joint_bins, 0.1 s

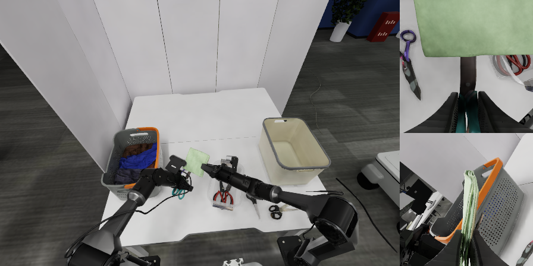R joints 41 92 -47 -25 -36 69, 325 35 280, 57 81 -11, 48 -44 -76, 7. L joints -23 78 -59 -20 47 23, 293 133 227, 36 -39 -85, -61 -78 10, 18. Camera -94 70 936, 69 -3 -73, -7 -100 -3

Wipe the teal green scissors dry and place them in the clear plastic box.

122 128 123 114 129 140 0 128 128 128 128 128 128 0
